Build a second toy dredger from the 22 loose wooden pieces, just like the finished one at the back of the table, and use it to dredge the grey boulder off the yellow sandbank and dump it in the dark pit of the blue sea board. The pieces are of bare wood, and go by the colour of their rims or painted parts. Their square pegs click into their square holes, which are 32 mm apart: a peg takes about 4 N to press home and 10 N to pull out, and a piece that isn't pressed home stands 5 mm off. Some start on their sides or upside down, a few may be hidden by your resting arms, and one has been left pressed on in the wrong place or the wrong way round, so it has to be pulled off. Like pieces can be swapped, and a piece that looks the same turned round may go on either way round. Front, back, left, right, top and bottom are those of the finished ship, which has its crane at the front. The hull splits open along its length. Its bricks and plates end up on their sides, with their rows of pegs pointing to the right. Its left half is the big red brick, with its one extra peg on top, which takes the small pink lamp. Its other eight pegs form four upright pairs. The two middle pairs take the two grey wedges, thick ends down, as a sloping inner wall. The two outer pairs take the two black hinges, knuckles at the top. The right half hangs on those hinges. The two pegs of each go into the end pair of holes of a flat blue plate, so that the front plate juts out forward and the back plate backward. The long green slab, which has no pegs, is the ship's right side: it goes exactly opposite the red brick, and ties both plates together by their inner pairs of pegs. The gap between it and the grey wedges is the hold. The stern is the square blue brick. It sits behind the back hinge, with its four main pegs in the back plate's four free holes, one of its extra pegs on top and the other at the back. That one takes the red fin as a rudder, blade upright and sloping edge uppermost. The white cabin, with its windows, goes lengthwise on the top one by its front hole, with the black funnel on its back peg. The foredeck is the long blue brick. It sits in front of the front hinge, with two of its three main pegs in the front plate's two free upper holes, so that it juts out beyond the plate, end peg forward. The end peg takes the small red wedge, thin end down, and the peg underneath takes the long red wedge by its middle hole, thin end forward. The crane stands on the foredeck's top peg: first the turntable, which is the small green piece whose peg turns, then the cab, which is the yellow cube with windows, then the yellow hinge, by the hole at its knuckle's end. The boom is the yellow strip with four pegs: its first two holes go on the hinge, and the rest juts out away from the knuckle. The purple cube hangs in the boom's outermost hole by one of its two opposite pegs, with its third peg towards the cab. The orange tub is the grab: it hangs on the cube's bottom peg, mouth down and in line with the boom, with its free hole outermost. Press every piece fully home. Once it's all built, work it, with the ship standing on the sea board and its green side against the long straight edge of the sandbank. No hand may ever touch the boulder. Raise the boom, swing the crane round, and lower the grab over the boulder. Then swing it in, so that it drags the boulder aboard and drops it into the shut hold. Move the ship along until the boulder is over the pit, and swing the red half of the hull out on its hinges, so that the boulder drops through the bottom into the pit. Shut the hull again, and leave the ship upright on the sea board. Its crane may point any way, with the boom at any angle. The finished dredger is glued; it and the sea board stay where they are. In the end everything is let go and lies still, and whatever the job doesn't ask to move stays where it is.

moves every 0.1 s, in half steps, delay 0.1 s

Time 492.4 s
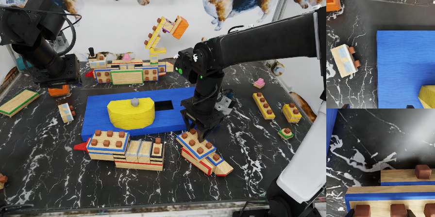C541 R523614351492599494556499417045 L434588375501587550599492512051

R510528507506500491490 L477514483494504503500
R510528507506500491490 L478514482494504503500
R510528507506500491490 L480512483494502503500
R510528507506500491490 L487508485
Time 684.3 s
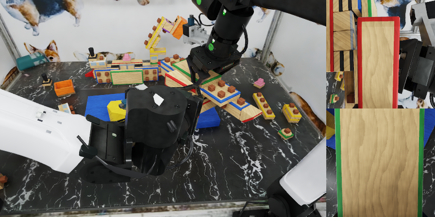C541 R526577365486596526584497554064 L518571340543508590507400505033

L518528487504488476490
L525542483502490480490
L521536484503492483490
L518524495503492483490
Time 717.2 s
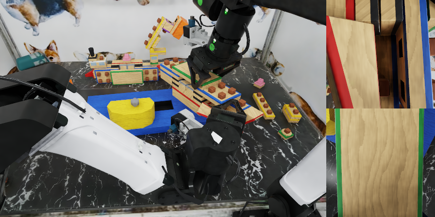C541 R526578363484596522584501554064 L540583342544502590497400504063

R505498518510500496490
R505498518510500496490
R505498518510500496490
R505498518510502496490
R505498518510502496490
R503498517510500496490
R503498517508500497490
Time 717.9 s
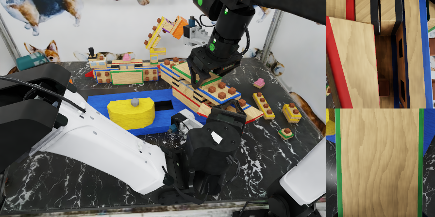C541 R526578363485596522584501554064 L540583342544502590497400504063

R502498516508500497490
R502498516508500497490
R502498516508500497490 L493498487
R502498516508500497490 L488498478
R503498514508500497490 L485498472
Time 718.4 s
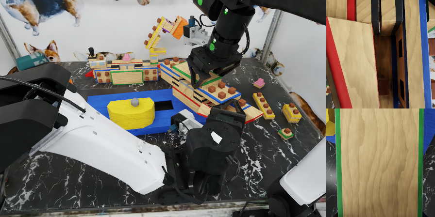C541 R526578364485596523584500554064 L538583342543502590496400504063

R502498513508500497490 L487498476
R502498510507500498490 L493494476
R500498508 L495496473
R497500509 L497498472
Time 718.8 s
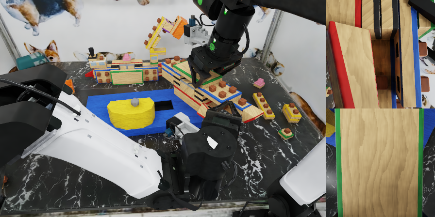C541 R526578364486596524585499553064 L536583340541501591495400504063

R497500509 L497498469
R497498509 L497500469
R497498509 L498500473
R497498509 L501502479
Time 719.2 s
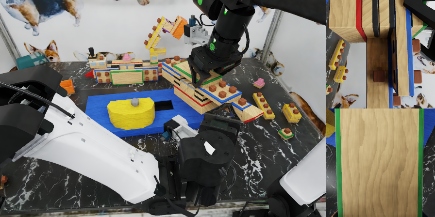C541 R526578365486596524585499553064 L535582338541501591494400504063

R497500509 L504502482
R497498509 L504504484
R497500506 L507504484500506503500
R499500504 L507504484500506503500
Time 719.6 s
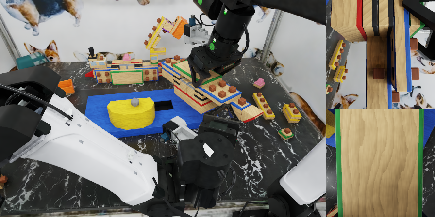C541 R526577365486596525585498553064 L535582337540501592494400503063

R499500504 L507504484500506503500
R499500504 L507502484500506503500
R499500504 L507504484500506503500
R499500504 L507504484500506503500
R499500504 L507504484500508503500
L507504484500508503500
L507504484500508503500
L510502484500508503500
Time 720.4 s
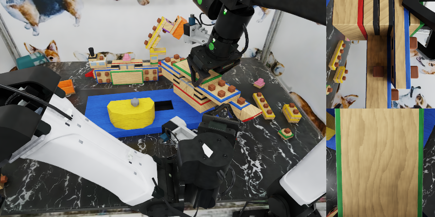C541 R526578366486596526585498553064 L534582338540501592494400503063

L510502484500508503500
L508502486500506503500
L507504487500506503500
L508504489500506503500
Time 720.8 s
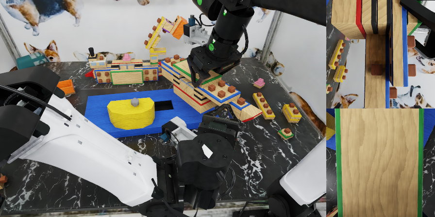C541 R526578366486595526584498553064 L534582337540501592494400503063

L508504489500506503500
L508504489500506503500
L508504489500506503500
L508504489500506503500
L508504489500506503500
L507504490
L504504493
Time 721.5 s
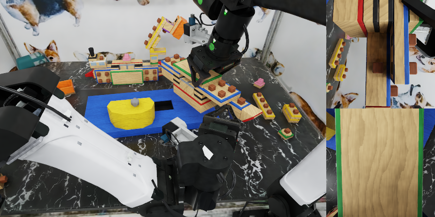C541 R526577366486595526584498554064 L535582336541501591494400504063

L503504497
hold
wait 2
L497460480500502503500
L494418461501504504500
